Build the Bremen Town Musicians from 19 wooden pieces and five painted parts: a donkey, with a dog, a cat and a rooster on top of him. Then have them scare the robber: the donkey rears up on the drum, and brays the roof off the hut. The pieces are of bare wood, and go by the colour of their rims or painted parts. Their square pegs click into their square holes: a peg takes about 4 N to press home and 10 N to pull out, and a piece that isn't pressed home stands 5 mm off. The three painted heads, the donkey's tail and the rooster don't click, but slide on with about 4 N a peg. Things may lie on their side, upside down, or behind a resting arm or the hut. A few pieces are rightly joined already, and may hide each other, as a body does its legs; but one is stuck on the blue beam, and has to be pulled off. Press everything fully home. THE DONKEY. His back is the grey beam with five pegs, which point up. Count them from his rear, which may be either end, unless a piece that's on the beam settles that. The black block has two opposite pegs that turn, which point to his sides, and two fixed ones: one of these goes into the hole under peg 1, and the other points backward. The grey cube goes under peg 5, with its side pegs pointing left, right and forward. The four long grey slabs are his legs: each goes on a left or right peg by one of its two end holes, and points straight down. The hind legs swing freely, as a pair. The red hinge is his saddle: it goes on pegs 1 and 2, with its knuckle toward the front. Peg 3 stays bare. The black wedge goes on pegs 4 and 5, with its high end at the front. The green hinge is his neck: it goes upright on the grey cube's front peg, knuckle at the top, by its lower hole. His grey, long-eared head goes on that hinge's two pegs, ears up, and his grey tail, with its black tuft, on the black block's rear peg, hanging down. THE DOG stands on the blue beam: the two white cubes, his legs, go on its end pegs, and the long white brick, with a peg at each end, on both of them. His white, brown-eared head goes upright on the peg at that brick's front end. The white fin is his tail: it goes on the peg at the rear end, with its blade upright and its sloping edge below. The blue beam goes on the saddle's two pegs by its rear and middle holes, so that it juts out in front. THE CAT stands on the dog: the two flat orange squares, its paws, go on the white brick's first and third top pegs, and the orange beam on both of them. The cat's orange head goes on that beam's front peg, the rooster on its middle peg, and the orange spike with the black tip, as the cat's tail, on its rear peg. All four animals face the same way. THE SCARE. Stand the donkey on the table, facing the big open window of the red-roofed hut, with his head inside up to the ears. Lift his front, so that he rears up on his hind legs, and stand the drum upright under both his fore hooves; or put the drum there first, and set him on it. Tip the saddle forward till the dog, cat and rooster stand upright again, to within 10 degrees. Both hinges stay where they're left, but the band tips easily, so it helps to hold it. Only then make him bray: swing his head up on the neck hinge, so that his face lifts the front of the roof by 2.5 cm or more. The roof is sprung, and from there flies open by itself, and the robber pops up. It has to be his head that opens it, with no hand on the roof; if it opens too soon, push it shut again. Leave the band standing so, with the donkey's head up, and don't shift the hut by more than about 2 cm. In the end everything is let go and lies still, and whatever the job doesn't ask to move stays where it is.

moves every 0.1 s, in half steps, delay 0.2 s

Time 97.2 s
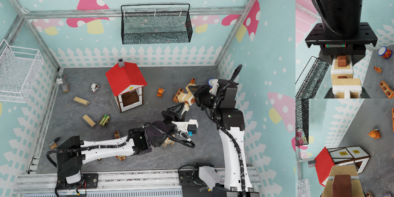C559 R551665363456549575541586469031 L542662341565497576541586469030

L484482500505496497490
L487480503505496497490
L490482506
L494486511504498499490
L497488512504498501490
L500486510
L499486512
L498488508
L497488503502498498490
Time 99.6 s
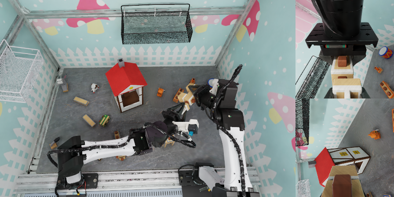C559 R551665364456548576541586469031 L542662342564496577542586469030

L482482500505496497490
L487480501505496497490
L490484506504496499490
L492486510504498501490
L495488513
L497488512
L499488512
L498490508
L499490506502498500490
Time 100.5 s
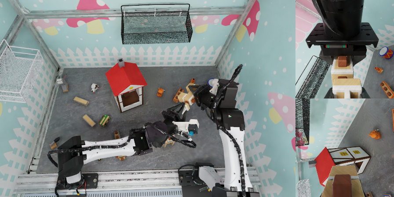C559 R551665364456548576541586469031 L542662342564496577542585470030

L497490505
L497490505
L497490505
L497490505
L497490505
L497490505
L497490505
L497490505
R498502500 L488492497502496502490
R500500500 L481492492501496504490
L479492491501496504490
L479492495503496505490
L478492497503496505490
L478492497503496505490
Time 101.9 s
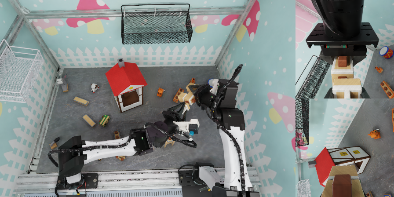C559 R551665364456549575541586468031 L542662342563496577542586470030

L478492497503496505490
L482490500
L487488501502496502490
L490488506
L494488511
L495488513503498503490
L497490512
L497490512
L496492509502498500490
R498504500 L497492505
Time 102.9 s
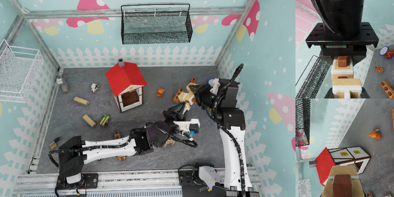C559 R552664364456548576541586469031 L543661342563496577542586470030

R496504499 L495492505
R496504499 L495492505
R496504499 L495492505
R496504499 L495492505
R496504499 L495492505
R498504500 L495492505
R498504500 L495492505
R498504500 L497492505
R498504500 L497492505
R498506500 L497494503
R497506497 L497494503
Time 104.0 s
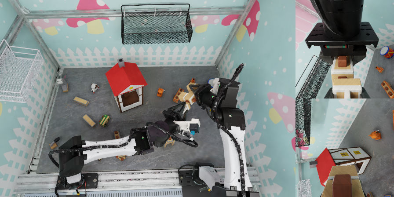C559 R552664364456548576541586469031 L543661342563497578541586470030

R498506498 L495494503
R498504498 L488488497503498497490
R500502500 L481484492503496497490
L481484492503496497490
L481484492503496495490
L481484492503496495490
L481484492503498495490
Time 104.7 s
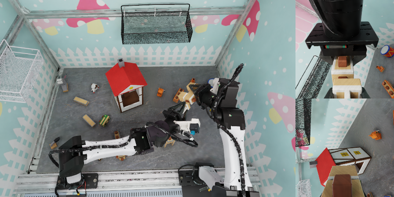C559 R551664364456548576541586469031 L543661342563497578540587471030

L482484490501498494490
L487482493502498492490
L491482496502498492490
L494484499501498494490
L497488503
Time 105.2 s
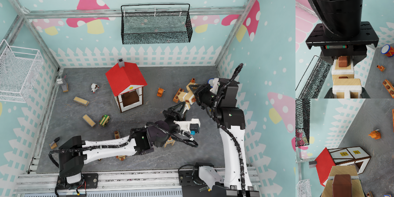C559 R551664364455549575541586469031 L543661342562497578540587472030

L498490508501500496490
L500490508
L500492508
L501492506
L499494504499498496490
L500494502
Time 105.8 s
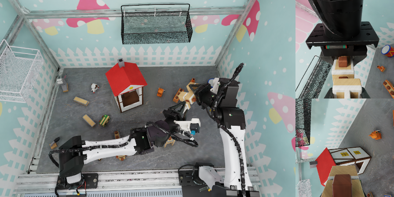C559 R552664364456548576541586469031 L543660342562496578540587472030

L500494502
L499494504
L499494504
L500494502
L500494502
L500494502499498494490
L500494502499498494490
R498500498 L488490497500498492490
R500500500 L481486492498496491490
L479486491498496489490
L479486491498496489490
L481486492500496492490
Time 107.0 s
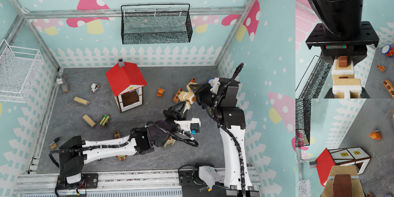C559 R552664364456549575541586469031 L543660342562497578540587472030

L481486494500498492490
L481486494500498492490
L485484495500498490490
L490482498500498490490
L491486502500498492490
L494488507499498494490
L498492510
L498490510
L498492510
L500492510
L498492508
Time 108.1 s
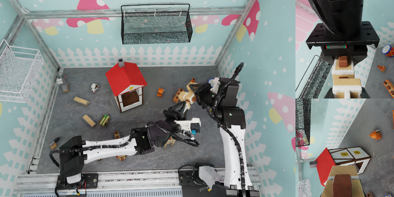C559 R552664364456549575541586469031 L543660342562496579541587472030

L497492503497498495490
R497502497 L497494503
R497504497 L497494503
R497504497 L497494503499498494490
R497504497 L497494503499498494490
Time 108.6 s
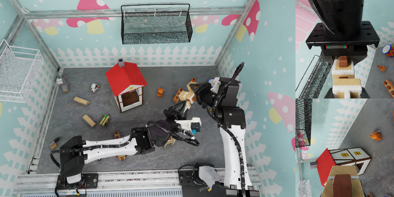C559 R552663365456548576541586469031 L543660343561497579541587472030

R497504495 L497494503499498494490
R497504495 L497494503499498494490
R497504495 L497494503499498494490
R497504495 L497494503499498494490
R497504495 L497494503499498494490
R497504497 L497494503
R498502498 L485490503501508494490
R498500500 L477488503504514493490
R498500500500500500490 L473488502506516493490
L473486500503514495490
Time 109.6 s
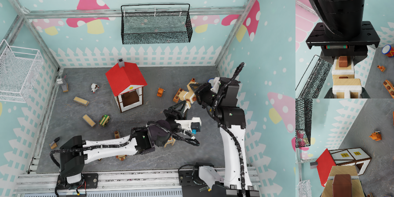C559 R552663365456548576541586469031 L543660343563496578541586471030

R498496498 L476484499503506497490
R498496498 L478484497
R498496498 L478484497
R498496498 L482482500
R498496498 L487480501501502494490
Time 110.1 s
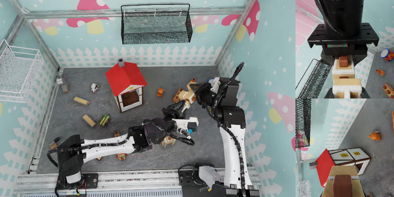C559 R552664365456549576541586469031 L543660343567495574540586470030

R498496498 L490484506501502496490
R498496498 L494488509500502498490
R498498498 L494490509
R497498497 L495490511
R497498497 L495490511
R497500495 L496490507500498500490
R497502495 L495492505
R497502495 L495492505
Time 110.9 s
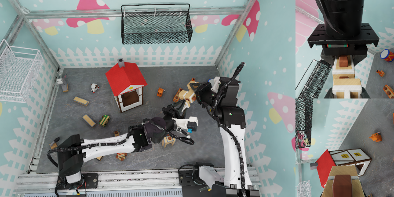C559 R552663366457548577541586470031 L543660344567495574540586469030

R497502493 L495492505
R497504493 L495492503
R497504493 L495492503
R497504493 L495492503
R497502493 L495492505
R497502493 L495492505
R497502493 L495492503
R499502496 L487494493
R498500498500500500490 L481494486501500496490
R500500500 L477494483
L474496478502500498490
L471496475
R502496502 L473494476
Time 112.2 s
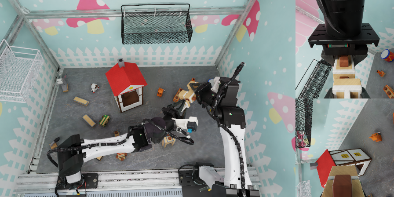C559 R552663365456548576541586469031 L542660344567494574541586470030

R507494506 L476494478
R508492508504504499490 L481496484
R508492508505504497490 L483500482
R510492508505506497490 L485504482
R510492510505506497490 L483500486503504505490
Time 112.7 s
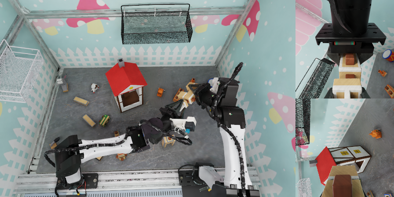C559 R551664364454549574541586469031 L540659343566492574543586471030

R510492510507506497490 L480496489505506503490
R510492510507506497490 L487500487503506505490
R512492511507506497490 L495502485501506504490
R512492511505506497490 L496502483499506504490
R512492511505506497490 L496502481499506504490
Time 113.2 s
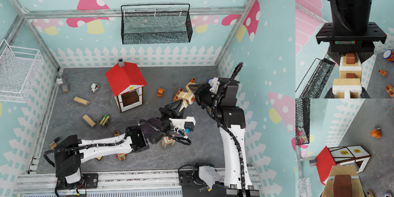C559 R551664364454549574541586469031 L540659344567492574543586471030

R512492511505506497490 L496502481501506504490
R512492511505506497490 L496502481501506504490
R512492511506506499490 L496502481499506504490
R512492511506506499490 L496502481499506504490
R512492511504506499490 L496502483501506504490
R510492512504506499490 L496502481501506504490
R510492510506506499490 L496502481499506504490
R512492511504506499490 L496502481499506504490
R512492511504506499490 L496502481501506504490
R510492510506506499490 L496502483501506504490
R510492510506506499490 L496502481499506504490
R512492513504506499490 L496502481499506504490
R512492511504506499490 L496502483501506504490
R512492513504506499490 L496502483501506504490
R512492513504506499490 L496502481501506504490
R512492511504506499490 L496502481499506504490
R512492511504506499490 L496502483499506504490
R510492510504506499490 L496502481501506504490
R512492513504506499490 L496502481501506504490
R512492511504506499490 L496502483499506504490
R512492511504506499490 L496502483499506504490
R512492513504506499490 L496502483501504504490
R510492512504506499490 L496502481501506504490
R507496508504504499490 L502502482497502505490
R503498503502502498490 L508502481494500507490
R500500500500500500490 L514502483492498507490
L511504486494498507490
L509514488494498507490
L506520489496500507490
L506520491497502505490
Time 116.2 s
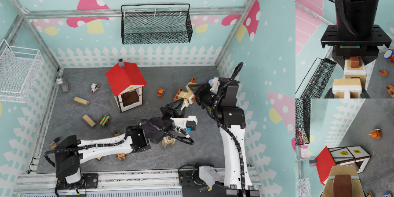C559 R551664364454549575541586469031 L540657343565493575543585471030

L508518492497502505490
L508518493496502507490
L510518494497504505490
L510518494497504505490
L514518493497506505490
L512518490497504505490
